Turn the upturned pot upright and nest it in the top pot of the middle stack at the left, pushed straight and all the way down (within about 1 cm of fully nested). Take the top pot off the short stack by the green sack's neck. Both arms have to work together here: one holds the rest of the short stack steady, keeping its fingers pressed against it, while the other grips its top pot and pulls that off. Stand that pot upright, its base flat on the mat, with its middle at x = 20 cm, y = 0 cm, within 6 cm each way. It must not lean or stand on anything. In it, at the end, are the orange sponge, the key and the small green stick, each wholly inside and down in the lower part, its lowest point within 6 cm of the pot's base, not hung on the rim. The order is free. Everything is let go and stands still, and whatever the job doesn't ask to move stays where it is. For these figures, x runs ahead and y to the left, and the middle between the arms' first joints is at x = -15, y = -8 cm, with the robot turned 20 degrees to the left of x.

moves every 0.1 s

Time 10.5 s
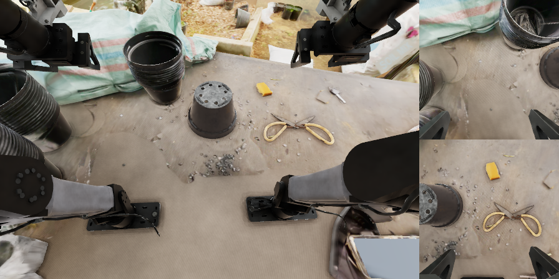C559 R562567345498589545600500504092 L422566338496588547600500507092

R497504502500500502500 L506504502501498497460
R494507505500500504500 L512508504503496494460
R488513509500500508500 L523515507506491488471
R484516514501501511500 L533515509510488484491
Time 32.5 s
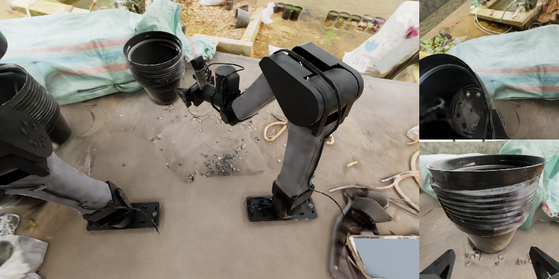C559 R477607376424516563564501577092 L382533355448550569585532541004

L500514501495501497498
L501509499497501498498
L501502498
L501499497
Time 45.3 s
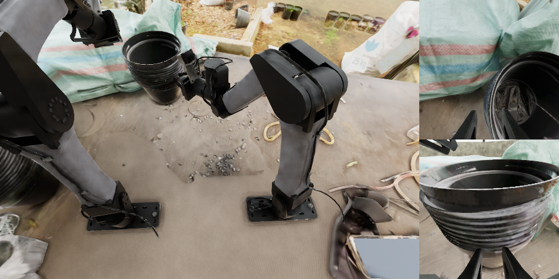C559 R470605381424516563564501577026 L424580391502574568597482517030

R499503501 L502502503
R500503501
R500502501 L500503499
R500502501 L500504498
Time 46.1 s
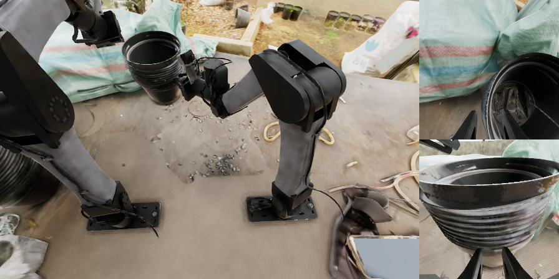C559 R469606380424516563564501577026 L425581392503573568597481516030

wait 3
L499504499500499499500
L498508499501499499500
L499511500
L500507501504500499500
L500499502506500499500
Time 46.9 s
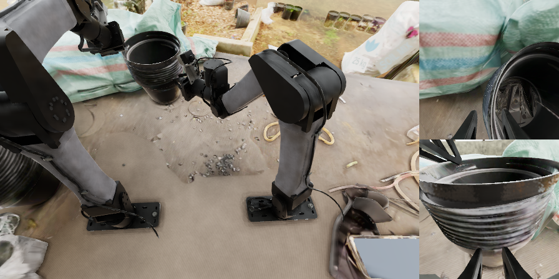C559 R469606380424516563564502577026 L425588391504575565597481517030

L500494502507500499500
L501489502507500500500
L502486502508500500500
L501487501508500500500
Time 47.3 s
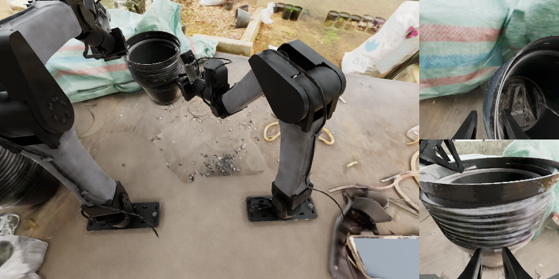C559 R469606380424516563564502577026 L425592392504575566597480516030

L501485501507500500500
L501483501506500500500
L501483500505500500500
L501484499505500500500
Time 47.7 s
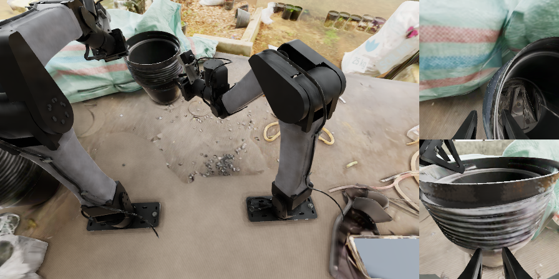C559 R469606380424516563564502577026 L425592392504574568597479516030

L501484499505500500500
L501484499505500500500
L501485499504500500500
L501489500
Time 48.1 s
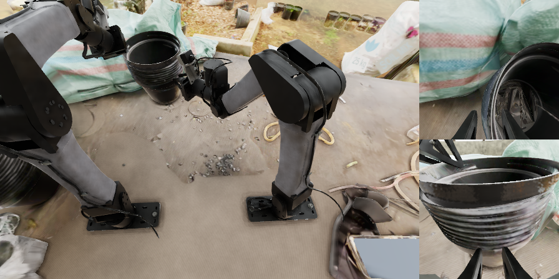C559 R469606380424516563564502577026 L425589392504571570597479515030

L500496500
hold
hold
hold
L500501501500500500471
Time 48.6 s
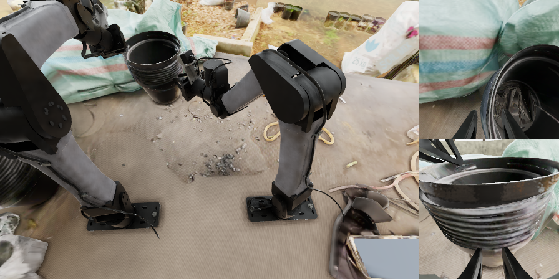C559 R469606380424516563564502577026 L425588392504571571597479515021

L500500501500500500471
L500501500500500500489
R501498501 L500502499
R501498501 L500502499
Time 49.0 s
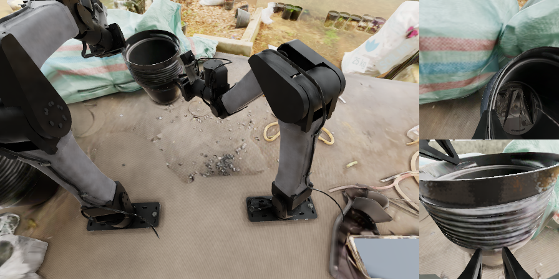C559 R469607381424517563564502577026 L425587392504570571596479515003

R501498501 L500502499
R501498501 L501502499
R501498501 L500502499
R500498501
R500498501 L500502499
R500498500 L500502499
hold
R501498500
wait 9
R500498501 L500500499
R499498501 L500499499
R499499501 L500491499
R499499501 L500483499
R499499501 L500469496501499500499
R499499501 L500456495503500501499
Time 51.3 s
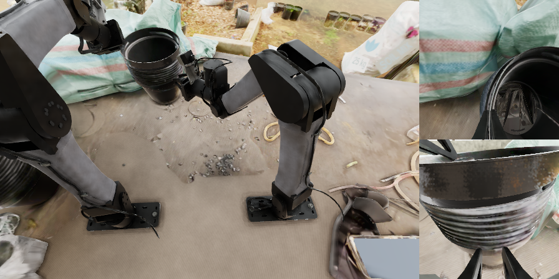C559 R469607381424517563564502577026 L425584392504571571596479515003

R499498501 L500457495504500501499
R499498501 L500453492508500502499
R499499501 L501451487510500502499
L501443484513500502499
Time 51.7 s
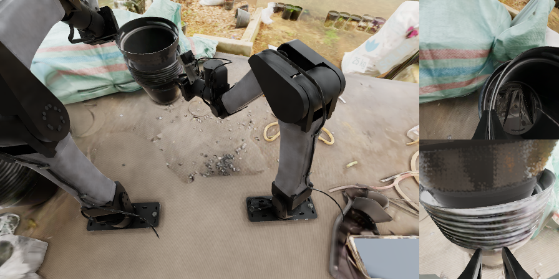C559 R469607381424517563564502577026 L426574389504568573597479514003

L501449488513500502499
L501447489514500502499
L501447489515500502499
L501442488517500503499
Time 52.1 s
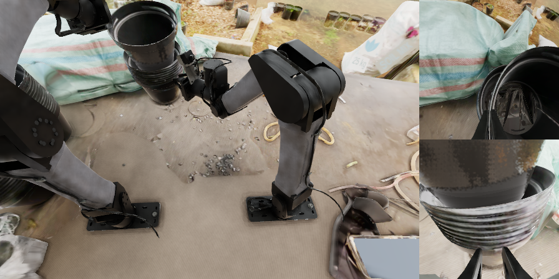C559 R469607381424517563564502577026 L427564385503561579597479512003

L500449490515499503499
R503499497 L499451492515499503499
R507499494 L499455495514499502499
R519499484 L499463499512499502499
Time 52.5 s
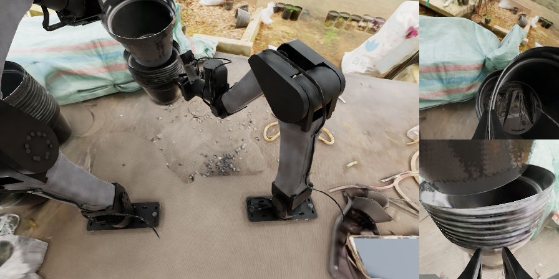C559 R469607381424517563564502577026 L427556381503556583597479511003

R530499475 L499467501511499502499
R537498466 L499469502510499502499
R542492466501499501500 L507468500510501500499
R542490467501499501500 L515465497510503499499
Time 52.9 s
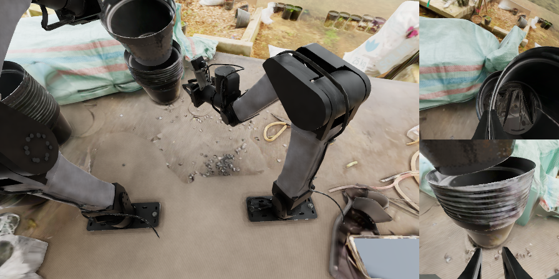C559 R480607374427519566567503574026 L427555381503555583597479510003

R539493466500499501500 L520463495510504497499
R540497471495502501500 L532462490509507495499
R542501475491505501500 L540464485507508494499
R539505479488506500500 L538469484506508493499
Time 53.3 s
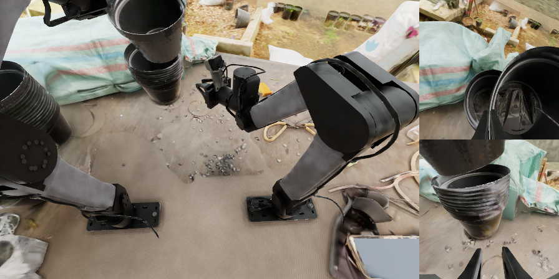C559 R493602370431517570572504569026 L437551379511553584597477502003

R542515479484508499500 L540475482504508493499
R544525479480509499500 L539480482503508493499
R542530479479509498500 L537484483502508493499
R543532478478510499500 L537493484500508494499
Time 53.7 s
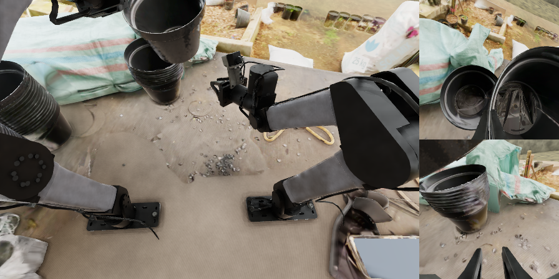C559 R505600369439522576579511560026 L449548374522551583596472492003

R543533477478511499500 L537502484498508494499
R541534477479511499500 L534507486497507495499
R543535476479512499500 L533514488496507497499
R544537475478513499500 L531517490497507498499
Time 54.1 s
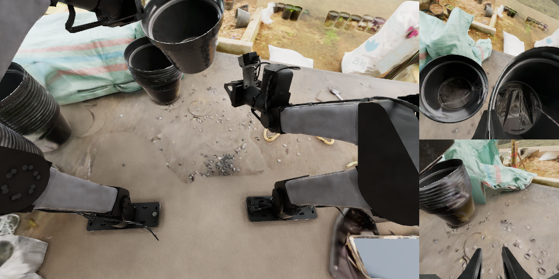C559 R518602367449531580586519547026 L460553370531555577594469484003

R541537475479513499500 L527516491498506498499
R541536474480513500500 L525517495499506499499
R542538472479514500500 L524516499501505500499
R539537472480513500500 L522513502502505500499
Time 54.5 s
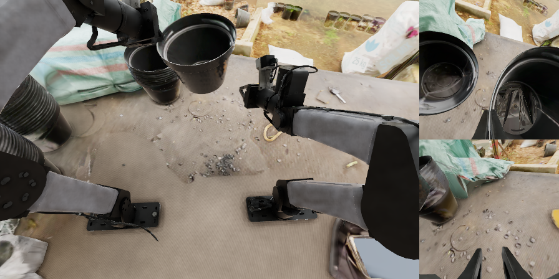C559 R531604365462540583592524531026 L468565366537563568593469479003

R539535470480514501500 L520515505503505501499
R538535469480514501500 L517516509504504502499
R536533470481513501500 L516517510505504503499
R535531469481514502500 L515522512504504504499
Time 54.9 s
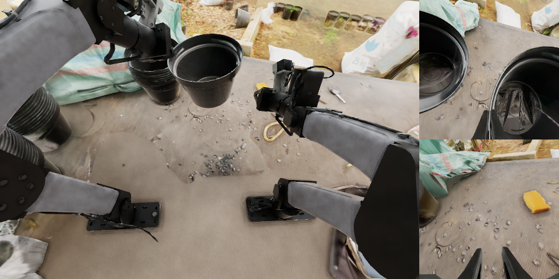C559 R544608361475550583595527513026 L474574364539567562592470475003

R536530468481514502500 L514526515504504505499
R532525470484513502500 L511525517504503506499
R533521471484514502500 L510531518503503507499
R532517471485514503500 L508535519503502507499
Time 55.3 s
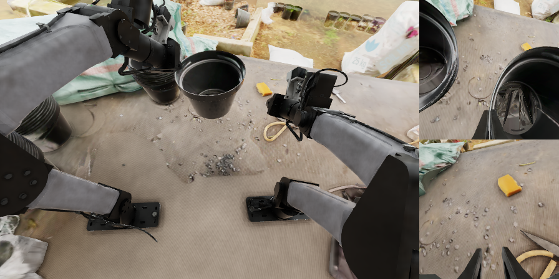C559 R555612356487560579596528494026 L477585364540571558591472470003

R530514472486514503500 L506532519503502507499
R531512470486515503500 L505534518503501507499
R532513467485516504500 L504534519504501506499
R527513469486514503500 L503528517505500505499
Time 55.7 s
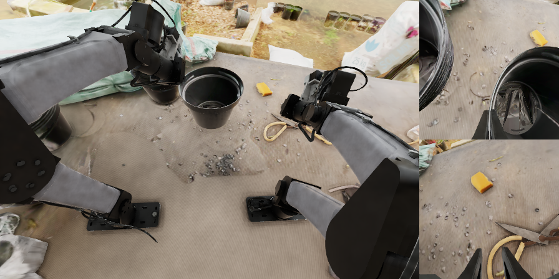C559 R568612351500567574593528475026 L479597364538575553592476468003

R527513467486514504500 L502526517506500504499
R526512465485515504500 L502522517507499502499
R523511467487513504500 L502517516507499502499
R523510466487514504500 L502513516507498501499
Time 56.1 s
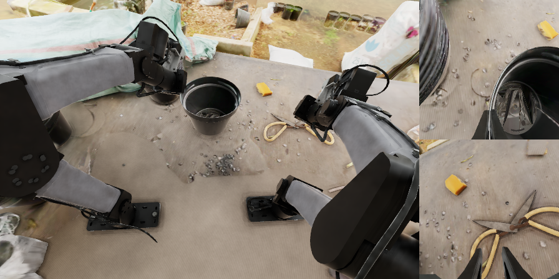C559 R578612345511573567587526458026 L478606365538576553592478467003

R524511463485515505500 L502508516507498501499
R520511466487513505500 L502505515506498501499
R521511465486514506500 L502503515506498501499
R521515462484515507500 L501502514505498502499
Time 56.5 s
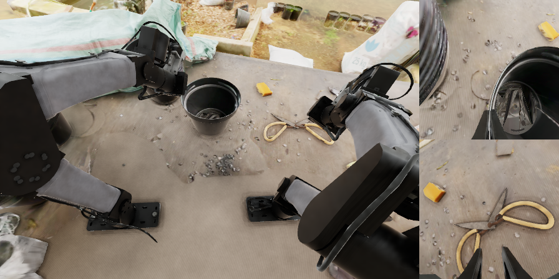C559 R589611338521578559578523442026 L479607365538575554592478467003

R517515464485513507500 L501502512504498502499
R518513462485514507500 L501502512504498502499
R518513460485514507500 L501501511504498502499
R516513463486513507500 L501501511504498502499
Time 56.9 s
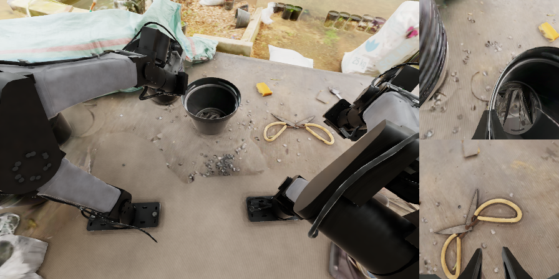C559 R599610331529583547566519427026 L479607366538574555592479466003

R516513462485513507500 L500501510503499501499
R516513461484514508500 L500499507
R515512463485513508500 L499498505
R515513461485513508500 L499497503
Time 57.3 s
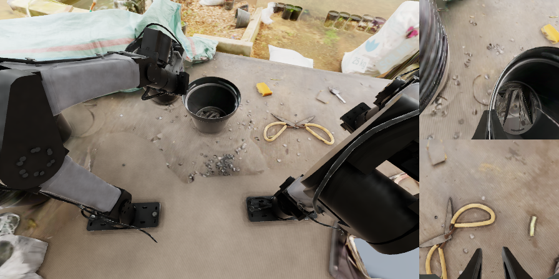C559 R609610323534588534554512417026 L479608368537574557592480467003

R514514459485513508500 L499497502
R513514460486513509500 L499498501
R509518464487511508500
R503522469488508508500
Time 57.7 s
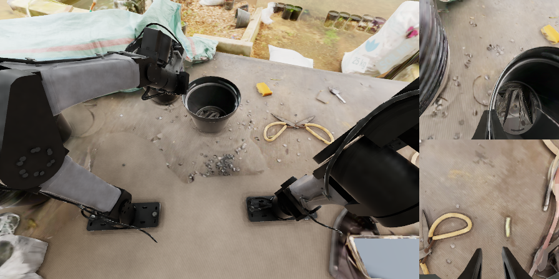C559 R618611315536591521541505409026 L479608368537573557592480466003

R498524473490506508500
R497521476491505508500
R495517480493503507500
R492516485495501506500
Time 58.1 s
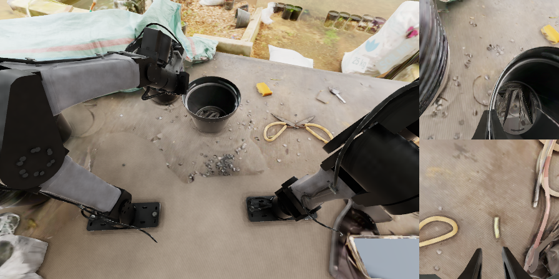C559 R621615311534593514535501406026 L479608368537573557592480466003

R490516488496500505500
R489518490496500505500
R489521490496500505500
R488524490496500505500
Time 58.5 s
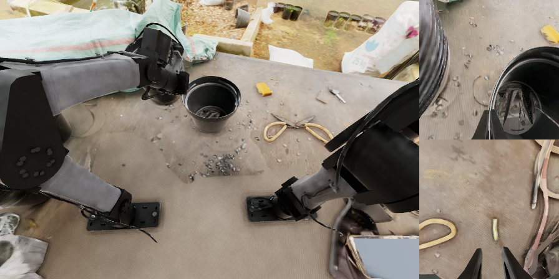C559 R622615311535593514535501406026 L479608368537573557592480466003

R486525489496499506500
R484524489496499506500
R484521489496499506500
R484520489496499506500
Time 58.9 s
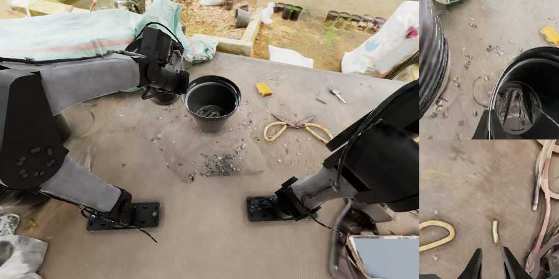C559 R622617311536592514535501406026 L479607368537573558592480466003

R484519489496499506500
R484519489496499507500
R483519488496499507500
R485515490497499506500
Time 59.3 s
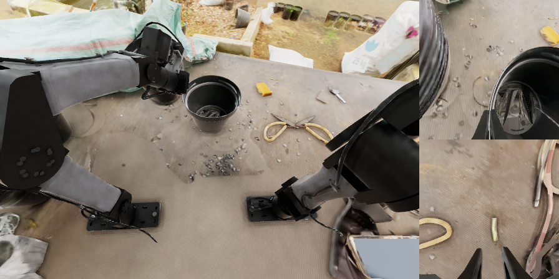C559 R620620310533593512535500406026 L479607368537573558592480466003

R489510492498499505500
R493504496499499503500
R495501498
R494501499
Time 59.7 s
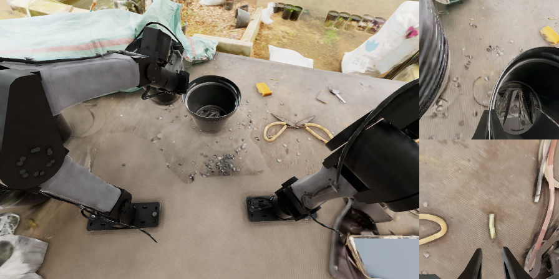C559 R619621308532594511535499406026 L479607368537573558592480466003

R495501499
R496501500
R497500500
R498499501
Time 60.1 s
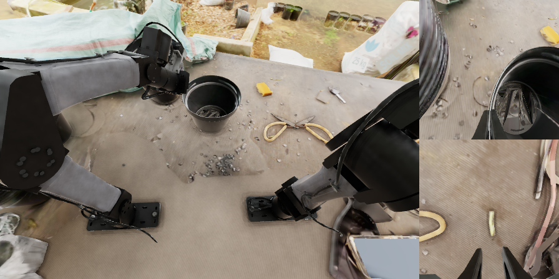C559 R618622308530595511535499406026 L479607368537573558592480466003

R499498501
R500498501
R501498501
R501498501
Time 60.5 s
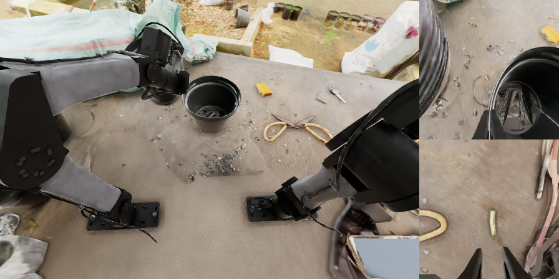C559 R618622308530595511535500407026 L479608368537573557592480466003

R501498501
hold
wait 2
R503501500500500500504
R505503501
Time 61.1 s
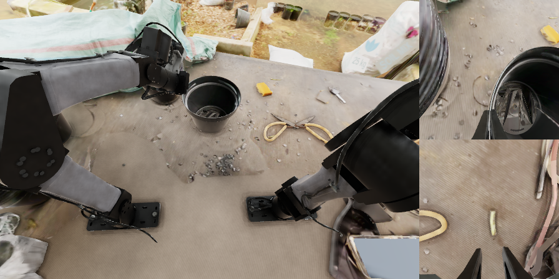C559 R618622308530595511535500406028 L479608368537573557592480466003

R507506501
R508508501
R508508502
R509510503
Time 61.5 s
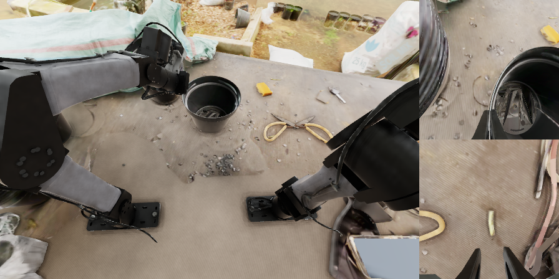C559 R618622307529595511535500406029 L479608368537573557592480466003

R510511504
R512512504500498499500
R512513504
R510512504
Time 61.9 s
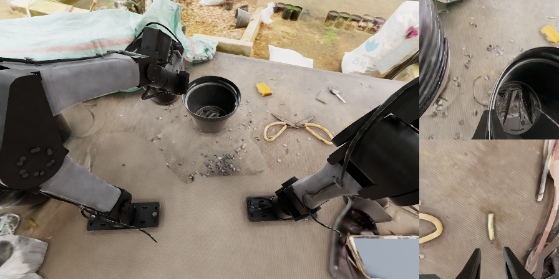C559 R620624308529595511536500407029 L479608368537573557592480466003

R509512504
R509513503
R509515503
R509516503
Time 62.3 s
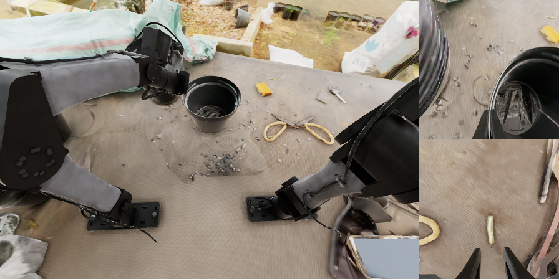C559 R620627308529595511536500407029 L479608368537573557592480466003

R509513504
R509512504
R508512503
R507515503
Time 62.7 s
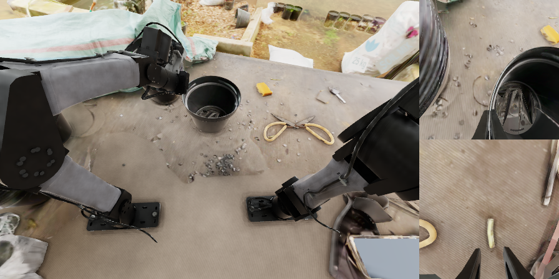C559 R620629308529595511536500407029 L479608368537573557592480466003

R507516503
R508513503
R508512503
R508513503
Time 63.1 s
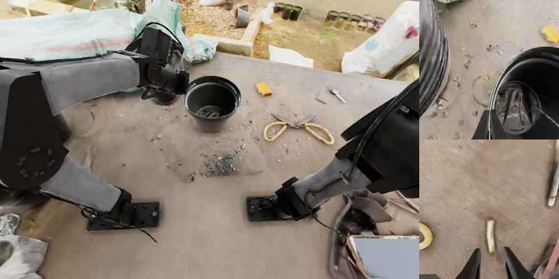C559 R621631308529595511536500407029 L479608368537573557592480466003

R507515503
R506516503
R507513503
R507512503
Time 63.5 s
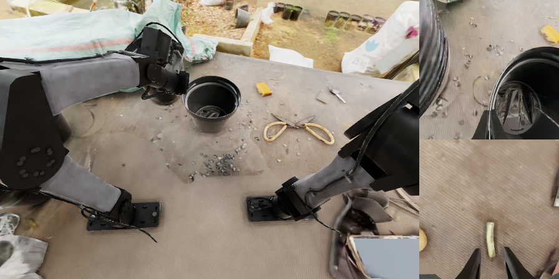C559 R621634308529595511536500407029 L479608368537573557592480466003

R507513503
R506515503
R506516502
R506513503
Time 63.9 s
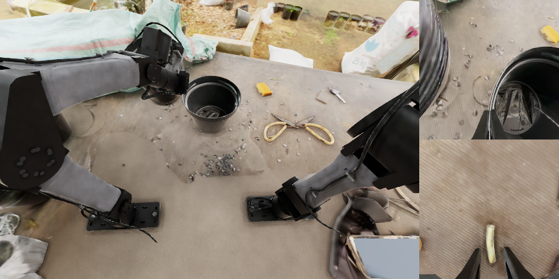C559 R620636308528595511536499407029 L479608368537573557592480466003

R507513503
R507513503
R506513502
R505516502
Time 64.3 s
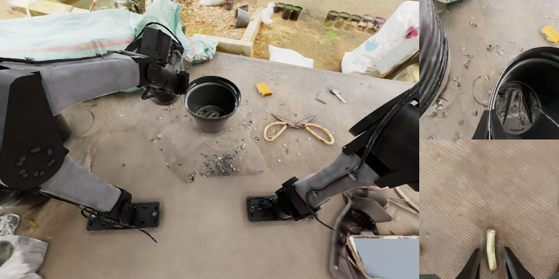C559 R622637308531595512536500407029 L479608368537573557592480466003

R500500500
R500500500500500500500
hold
hold
